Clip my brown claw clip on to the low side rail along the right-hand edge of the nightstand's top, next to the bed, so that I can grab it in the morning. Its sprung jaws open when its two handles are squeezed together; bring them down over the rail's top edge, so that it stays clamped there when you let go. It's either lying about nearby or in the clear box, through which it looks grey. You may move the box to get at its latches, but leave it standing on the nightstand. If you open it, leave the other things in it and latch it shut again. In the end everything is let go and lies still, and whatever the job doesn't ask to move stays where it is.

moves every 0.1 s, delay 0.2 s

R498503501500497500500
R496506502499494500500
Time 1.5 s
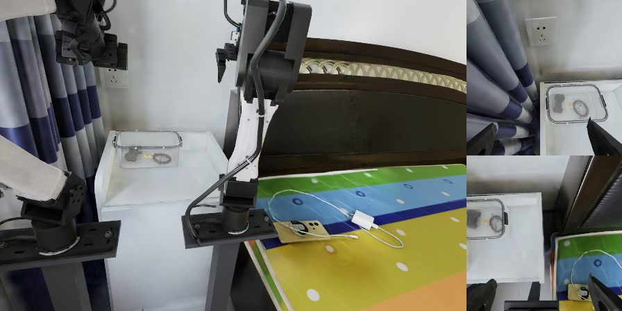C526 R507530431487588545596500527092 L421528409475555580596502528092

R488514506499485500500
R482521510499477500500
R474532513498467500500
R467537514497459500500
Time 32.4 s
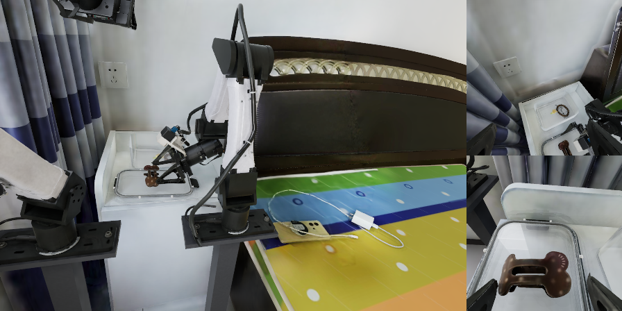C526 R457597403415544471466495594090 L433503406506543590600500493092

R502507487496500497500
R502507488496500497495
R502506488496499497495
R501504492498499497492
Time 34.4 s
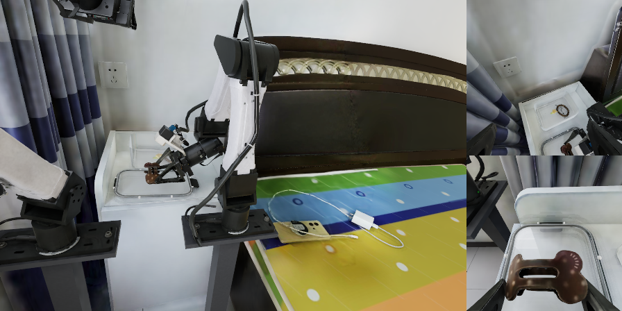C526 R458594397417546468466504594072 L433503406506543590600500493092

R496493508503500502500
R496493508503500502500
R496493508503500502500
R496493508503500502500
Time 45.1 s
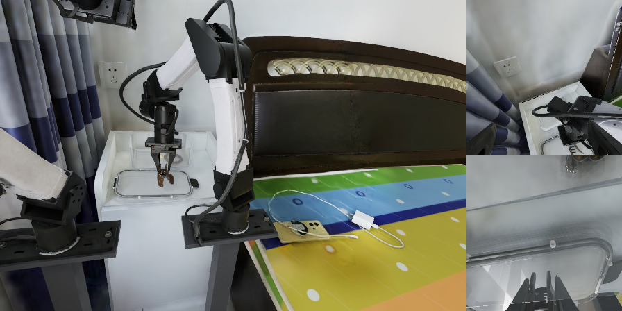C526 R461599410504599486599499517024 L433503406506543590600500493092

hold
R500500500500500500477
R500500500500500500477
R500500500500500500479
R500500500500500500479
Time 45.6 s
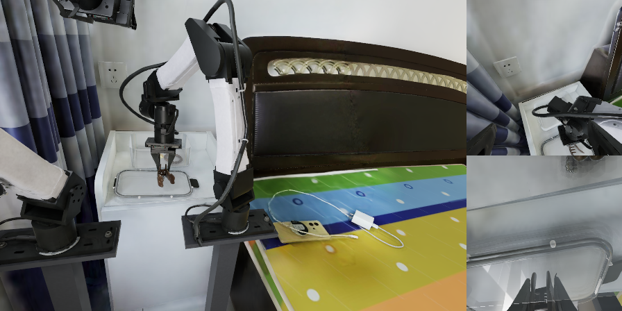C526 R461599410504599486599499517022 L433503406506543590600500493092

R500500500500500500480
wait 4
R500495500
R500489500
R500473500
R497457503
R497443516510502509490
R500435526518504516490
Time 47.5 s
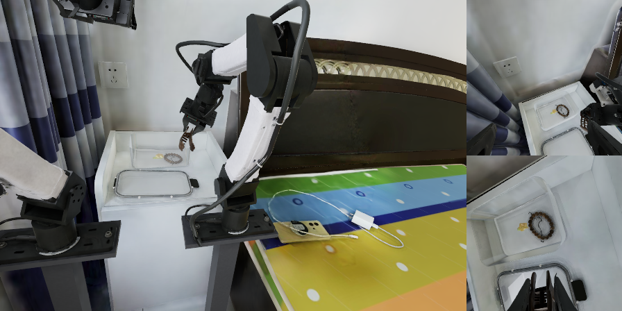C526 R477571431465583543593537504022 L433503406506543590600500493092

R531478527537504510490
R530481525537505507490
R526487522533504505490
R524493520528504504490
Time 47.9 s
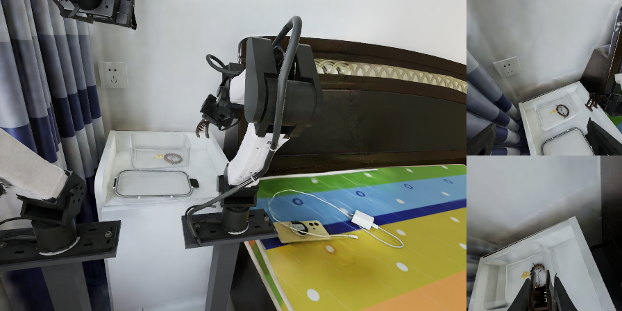C526 R489563445461546579586548515022 L433503406506543590600500493092

R518513515516502502490
R513527510506501501490
R507526505
R503517503
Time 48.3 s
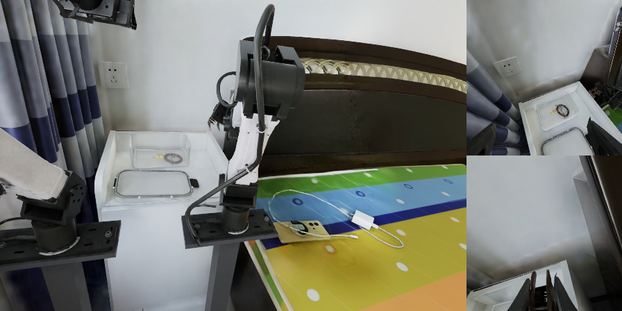C526 R498560453465515592585546525022 L433503406506543590600500493092

R500505501
hold
R500497499
R500495500
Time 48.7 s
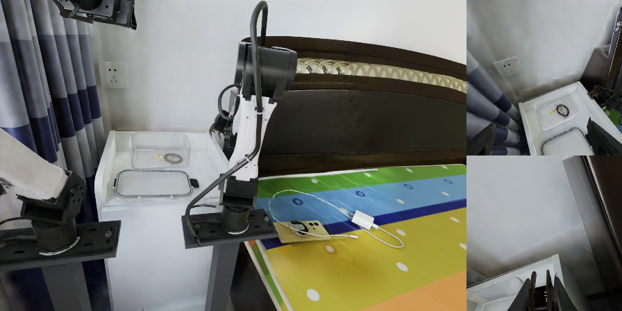C526 R499567454465516592585547525022 L433503406506543590600500493092

R500495500
R500495500
R500495500
R501495500
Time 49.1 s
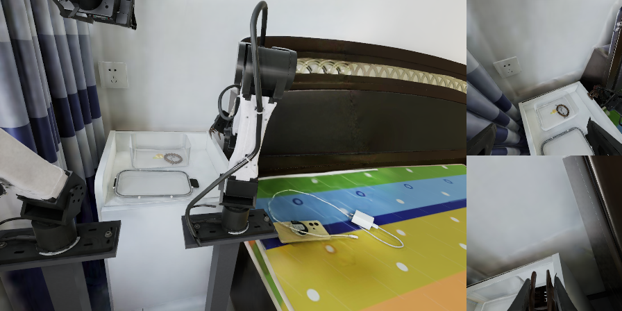C526 R499568454464516592585547525022 L433503406506543590600500493092

R501495500
R500496500
R499497500
hold
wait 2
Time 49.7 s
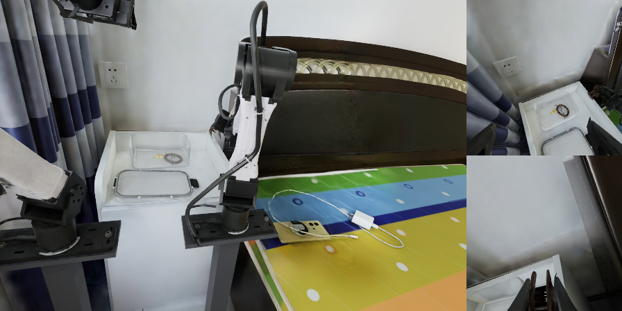C526 R499567454464515592585547525022 L433503406506543590600500493092

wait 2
R502504501
R503508502
R502517501
R503527500496500500490
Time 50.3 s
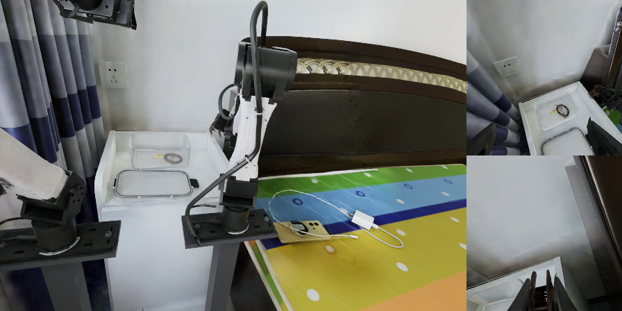C526 R499565454464512593585545527022 L433503406506543590600500493092

R502530499495500500490
R501530498495499500490
R501529498496499500490
R500529498496500500490
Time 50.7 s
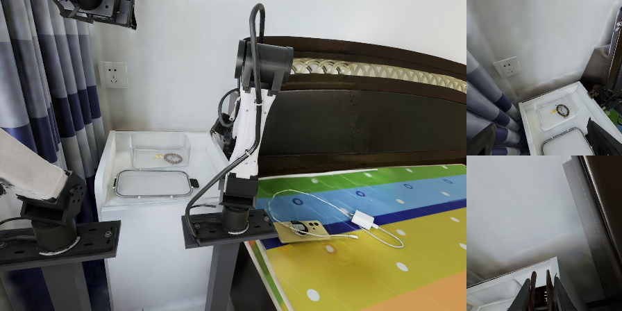C526 R500569455464511593585545527022 L433503406506543590600500493092

R500527498495500500504
R500523497495500501500
R500516498496500501500
R500514498496500500490
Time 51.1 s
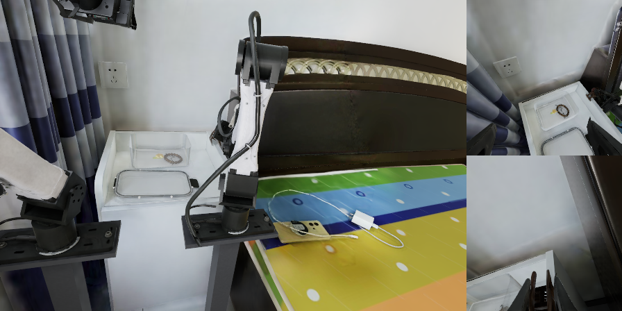C526 R500575455464511593585545528022 L433503406506543590600500493092

R500511498496500500490
R500510498496500501504
R500510498496500501500
R500510498496500501490
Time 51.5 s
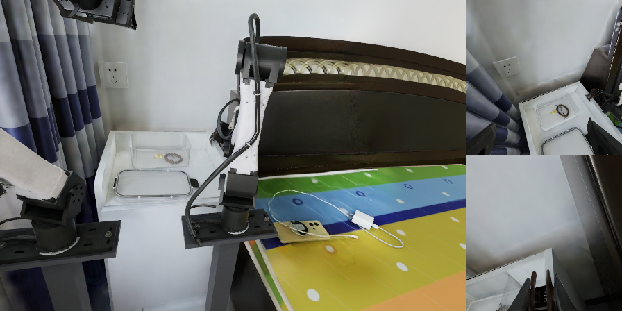C526 R500576455464512593585545527022 L433503406506543590600500493092

R500509498497500501490
R500507498497500501504
R500504499
R500500500500500500490
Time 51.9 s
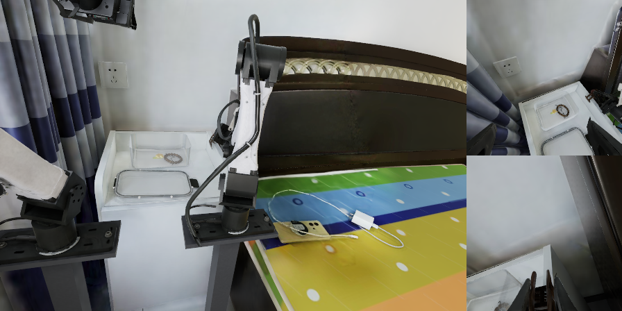C526 R500578454464514592585546526022 L433503406506543590600500493092

hold
R500499500500500500504
R501500500500500500506
R502499501
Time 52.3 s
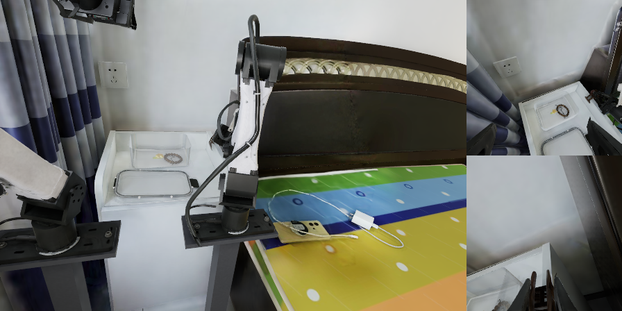C526 R500579454464515592585546526022 L433503406506543590600500493092

R502499501501500500509
R503499501
R503499502500500500514
R503499502
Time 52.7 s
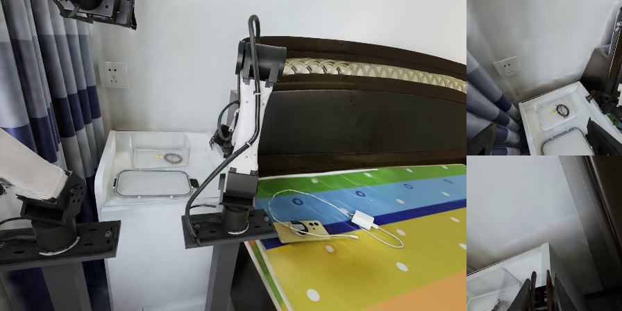C526 R501579454464515592585546526022 L433503406506543590600500493092

R504498502
R504496503502499500494
R505495503502499500511
R505494504502499500514
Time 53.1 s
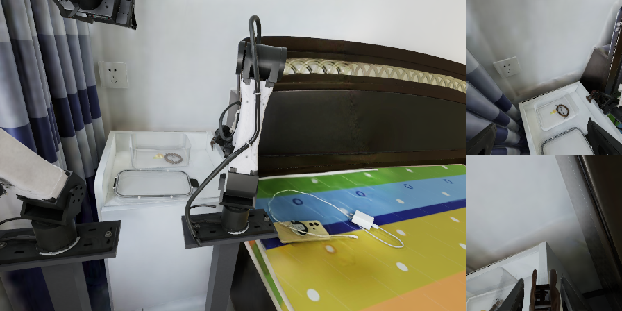C526 R502579454465516592585547525034 L433503406506543590600500493092

R506490502502499499524
R507486501502499499517
R509472497504499499508
R509462493506499498500
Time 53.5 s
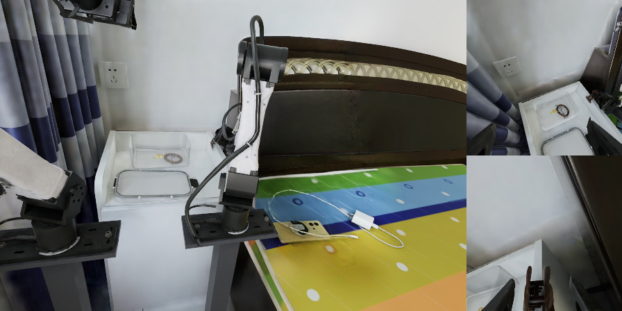C526 R504581454465518592585548523058 L433503406506543590600500493092

R505460487505494491500
R500463481502489484500
R492467479501482473500
R486464481504475464500
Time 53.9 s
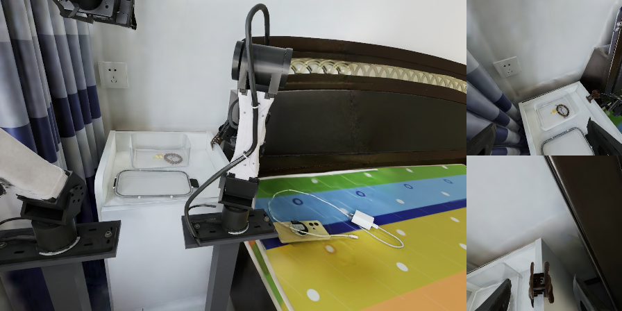C526 R507577447463529588585549519062 L433503406506543590600500493092

R483468481505470459500
R484472481506468457500
R485476483507465457500
R486481484507463457500
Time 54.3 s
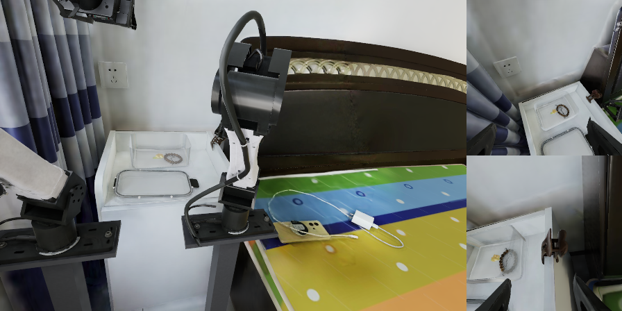C526 R504575437455551573589531533062 L433503406506543590600500493092

R489488485506462459500
R491496486504461460500
R492502486503460463500
R493505487503459465500
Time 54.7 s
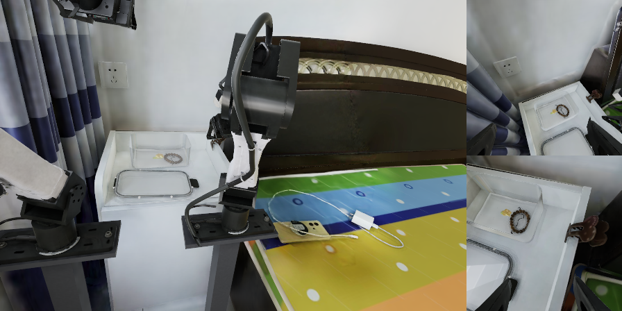C526 R497573427453572550576505565062 L433503406506543590600500493092

R494508487502458468500
R495510487500457470500
R495512487499457471500
R495513488498457472500
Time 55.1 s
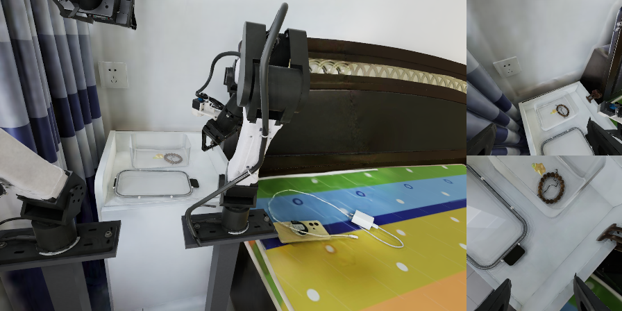C526 R493578419462589525541493591062 L433503406506543590600500493092

R495514488498457473505
R495515489497458475505
R497527495499468481500
R498538500501477486500
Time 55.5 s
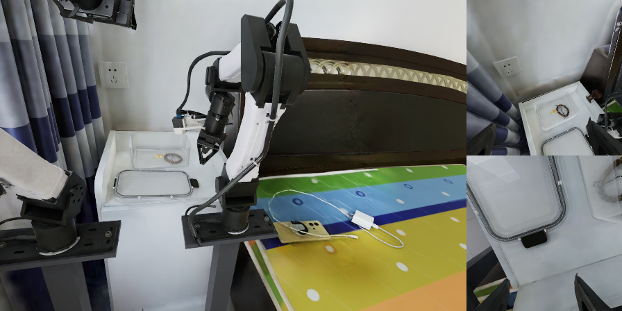C526 R490585411481598502496497600065 L433503406506543590600500493092

R502541501502486491500
R505541495499492493500
R504528497500495496500
R503519496500496497500
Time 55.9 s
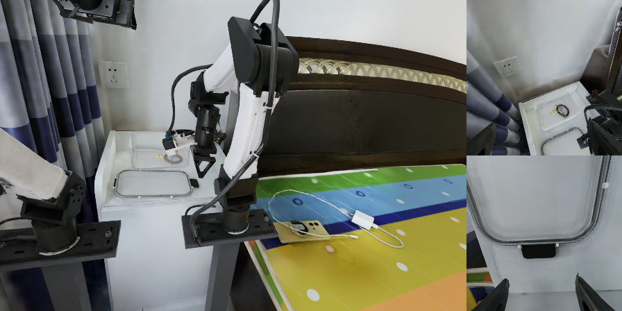C526 R488597410493600499474500597066 L433503406506543590600500493092

R502510497500496497500
R501505498500497497500
R500503499500497498500
R500502500500497498500
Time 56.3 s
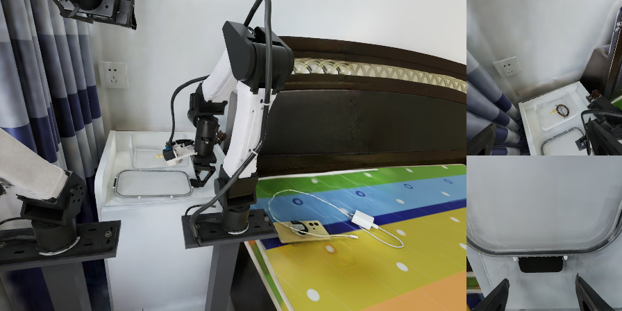C526 R489603410495600498473501596066 L433503406506543590600500493092

R500502500500497498500
R500501500501497498500
hold
hold
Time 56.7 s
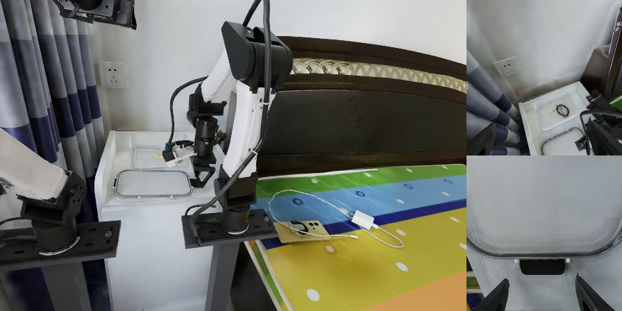C526 R489604409496600497472501596066 L433503406506543590600500493092

hold
hold
hold
R499500500501500498500
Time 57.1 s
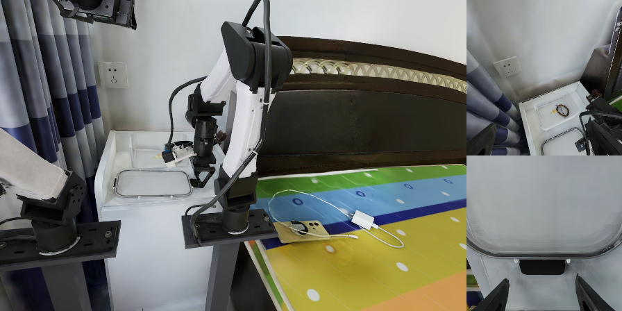C526 R489604409497600498470501595066 L433503406506543590600500493092

R499501499502500495500
R498501499504500489500
R498502499505500485500
R499502501506501483500
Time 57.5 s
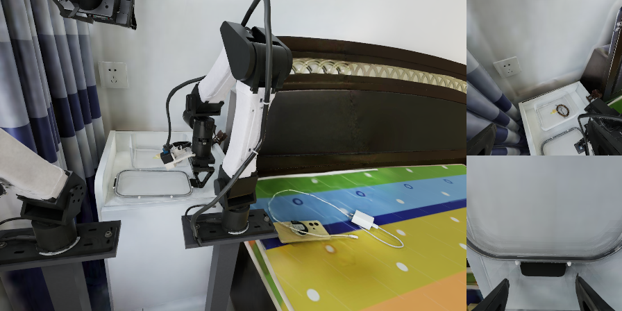C526 R488604409500600499467501594066 L433503406506543590600500493092

R499499505508503482500
R498499507508504487494
R496500509507505492494
R497499508505505497500
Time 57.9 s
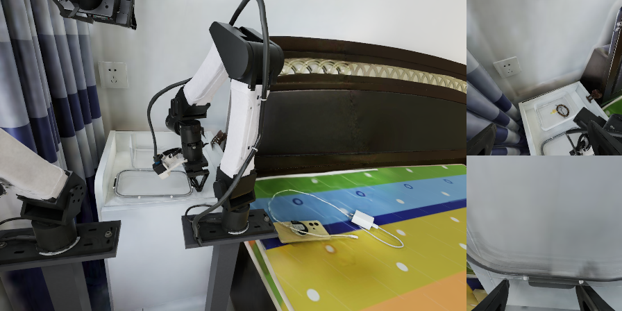C526 R487606407516599503463503593065 L433503406506543590600500493092

R498499506503504498500
R498499506502503499500
R498499506
R498499506501502500490
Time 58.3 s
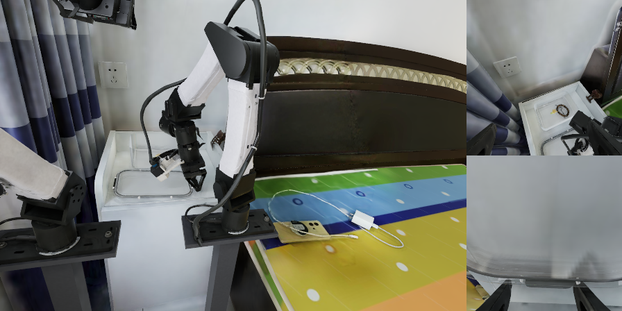C526 R487606407521598507465501594061 L433503406506543590600500493092

R498499506501502500490
R498499504501502500495
R499499502
R499499502
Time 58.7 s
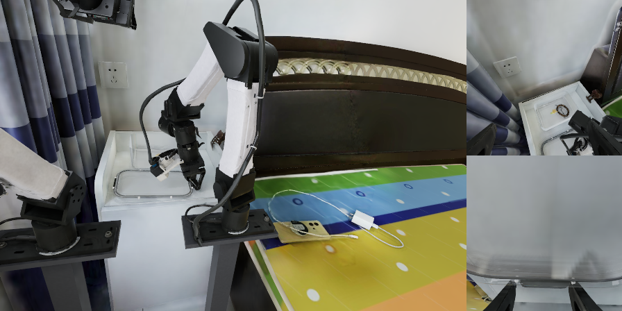C526 R487606408522597507466501594051 L433503406506543590600500493092

R499499502
R499499501500500500460
R500499501500500500460
R500499501500500500460
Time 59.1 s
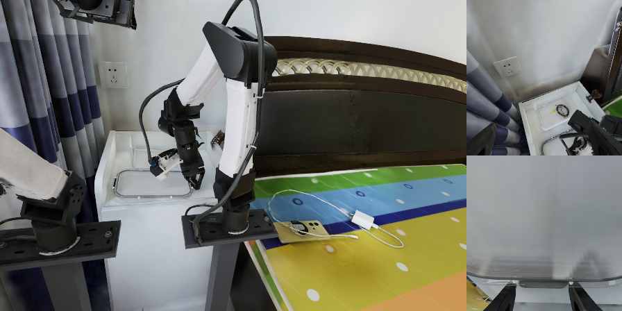C526 R486606408522597507467501594045 L433503406506543590600500493092

R499499501500500500460
R499499500500500500460
hold
hold
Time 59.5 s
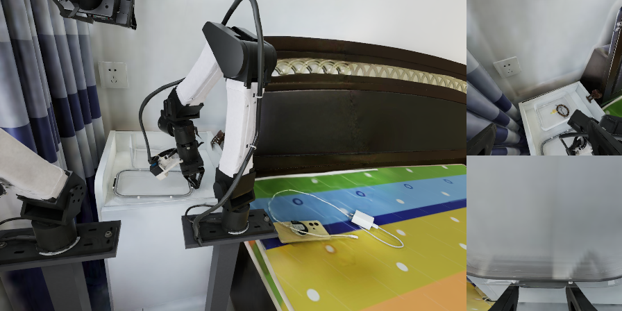C526 R486606409522597507467500594045 L433503406506543590600500493092

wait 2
R500496500499501504490
R500492501498502507490
R499492500496501514490
R495491499494500522490
R494494495491498527490
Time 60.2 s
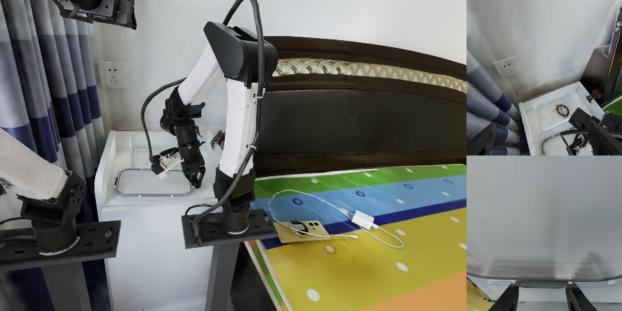C526 R487605409520598506469500595045 L433503406506543590600500493092

R493499490489496529490
R492503485488494529490
R489503485488493531490
R488502485489492532490
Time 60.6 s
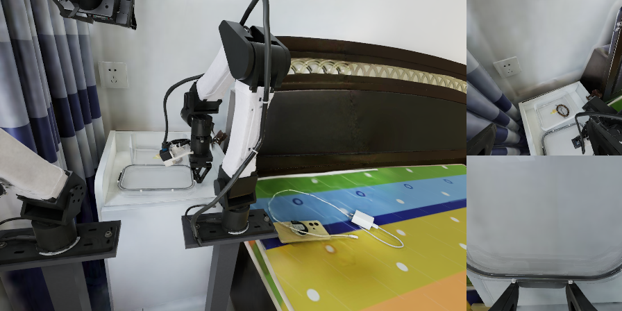C526 R488603412497600500474499597045 L433503406506543590600500493092

R487502485490492533490
R486504484490493531490
R486505483491493528490
R486505484493494523490
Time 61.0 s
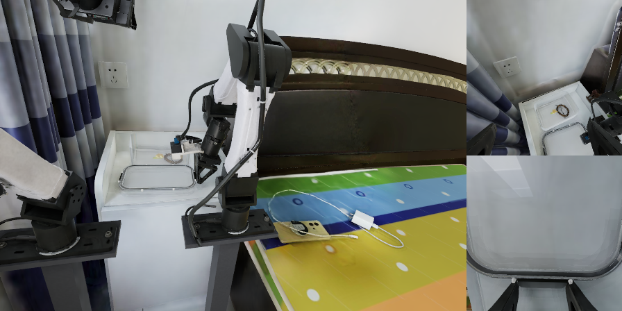C526 R488604412471595492474500597045 L433503406506543590600500493092

R488504486495495518490
R489503487497496513490
R492501487497497509490
R493501487497497507490
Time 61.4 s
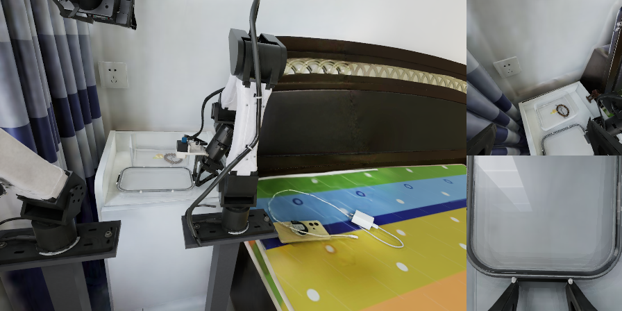C526 R486605411454588486471500596045 L433503406506543590600500493092

R495501488497498506490
R495502488497499506520
R496501490497499504520
R497500494498499503517
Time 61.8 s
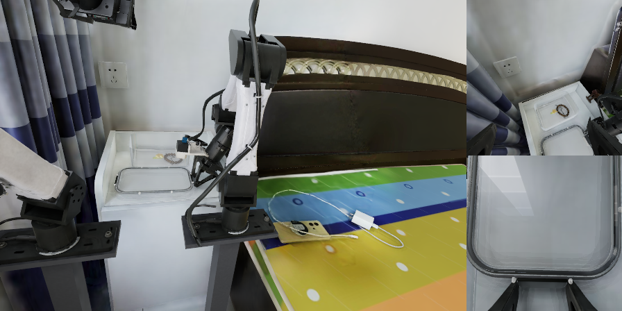C526 R485605410452586484469500595046 L433503406506543590600500493092

R499500498
hold
hold
R501501499501501497500
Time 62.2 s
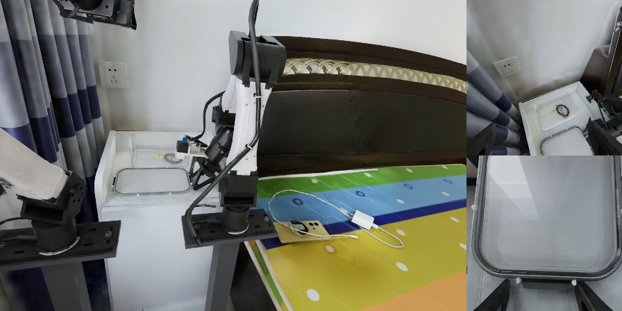C526 R484605408449584483468500595064 L433503406506543590600500493092

R502501500502501495500
R503500501504501488500
R505498504507501482500
R507498505509501474500
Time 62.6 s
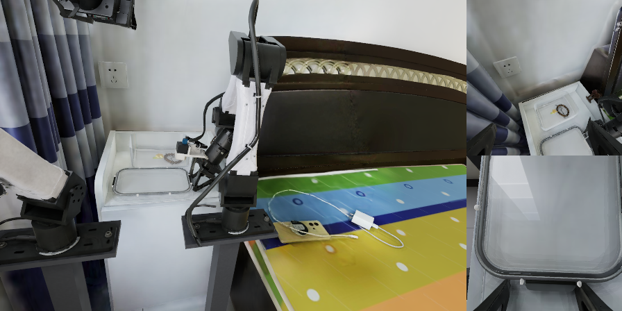C526 R484606407450584482468501595064 L433503406506543590600500493092

R511498507511503470500
R512498508511504469500
R514496512512505470500
R513495514512506474500
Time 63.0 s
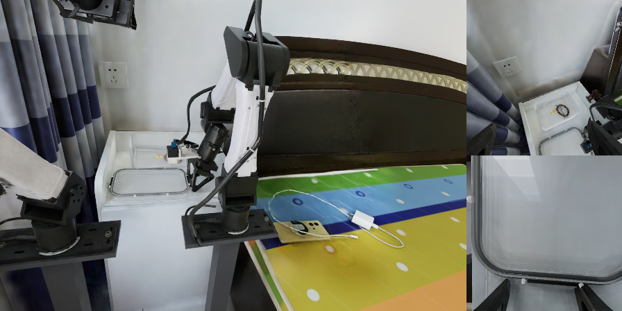C526 R483606406469594486465502594064 L433503406506543590600500493092

R513495515512506476500
R513494514511505481500
R512494514510505484500
R509494514508504489500
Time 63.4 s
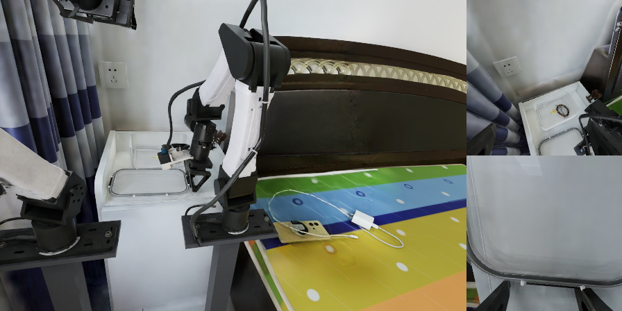C526 R485606406491599493466503594064 L433503406506543590600500493092

R507494513507503492500
R504493513506502494500
R502493512506502496500
R501493511505501497500
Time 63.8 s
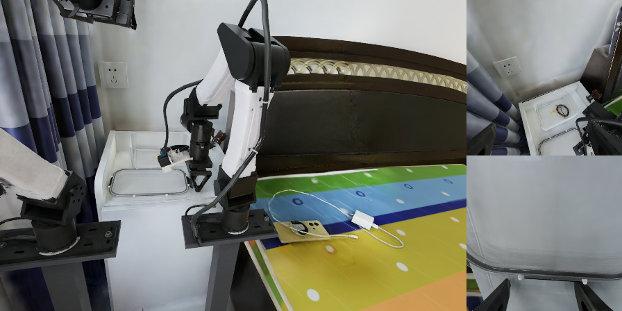C526 R487606406497600496468503595064 L433503406506543590600500493092

R499494510505501498500
R499496507503500499500
R499497504
R499498502
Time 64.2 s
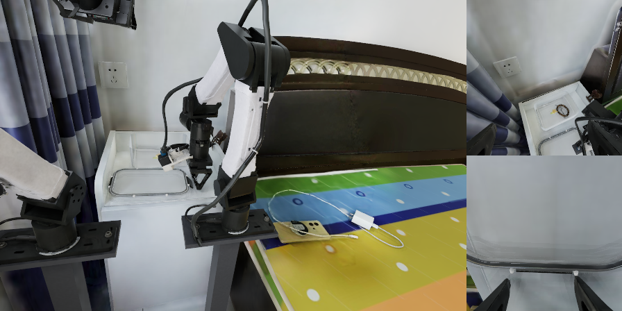C526 R487605409500600499469501595064 L433503406506543590600500493092

hold
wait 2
R498500498501501498500
R497501497502502495500
R495502496502503493500
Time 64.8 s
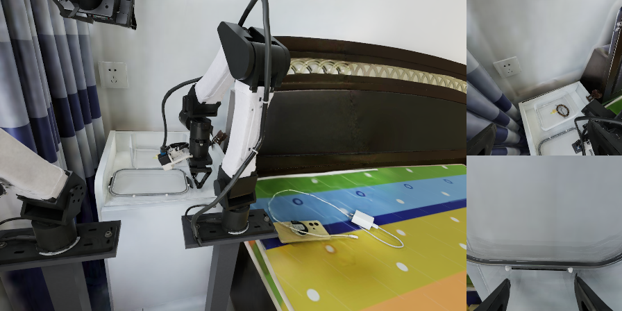C526 R487605409501600500469500595064 L433503406506543590600500493092

R493503496503505492500
R493504497502505494500
R495505497500505496500
R499504499500504497500
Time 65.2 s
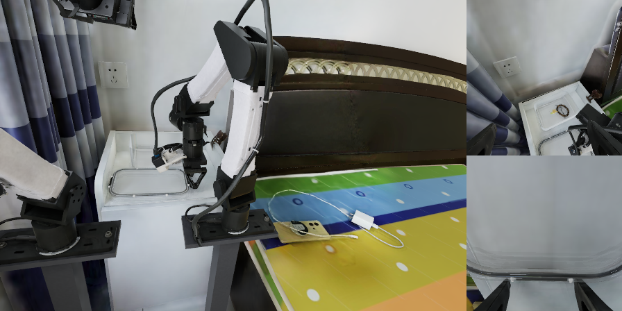C526 R484604408506600503469499595064 L433503406506543590600500493092

R500503499499502498500
R501503499
R501503499
R501504498499500499487
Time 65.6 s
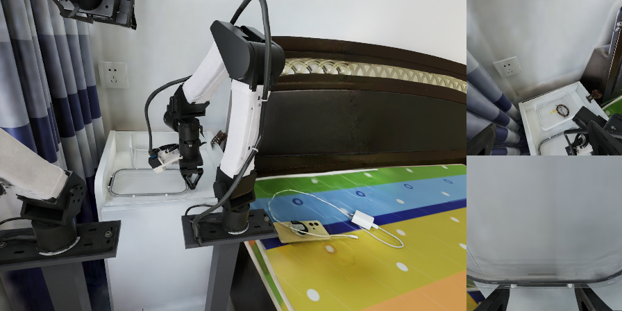C526 R483605408508600504472499596064 L433503406506543590600500493092

R501504498499500499487
R501503498499500499493
R502502498
R501502499
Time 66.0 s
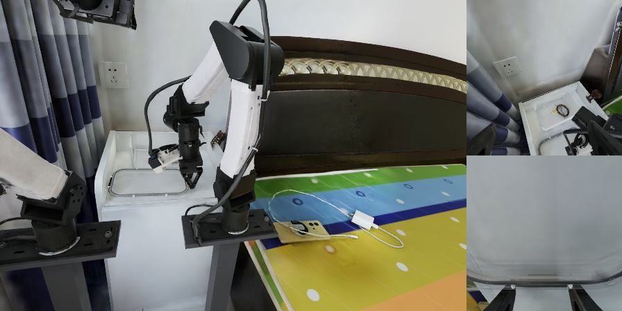C526 R483605407509600503473499596051 L433503406506543590600500493092

hold
R501501499500500500460
R501501499500500500460
R501501498499500500460
